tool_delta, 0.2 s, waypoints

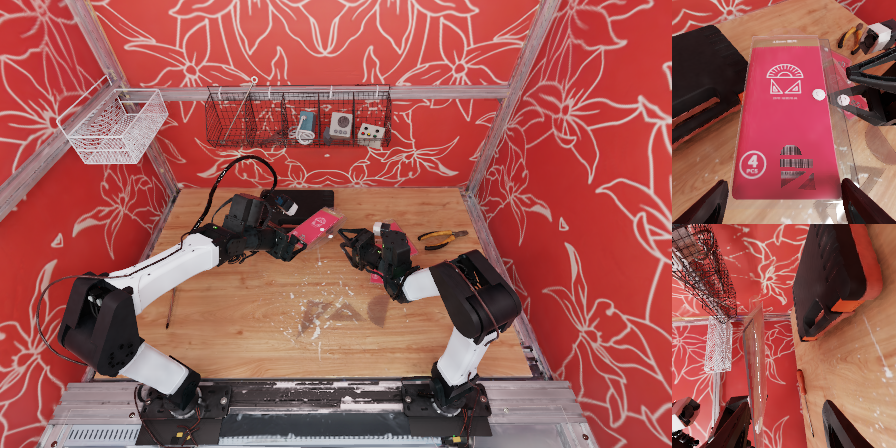R 19 699 571, -73 15 67, 11 99 -10, 53. L -121 667 543, 57 65 50, 74 -15 -65, 80. Camera 848, 0 74 67, 100 0 0

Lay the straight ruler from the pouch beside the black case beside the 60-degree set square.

R529481487499498501496 L501501500500500500459
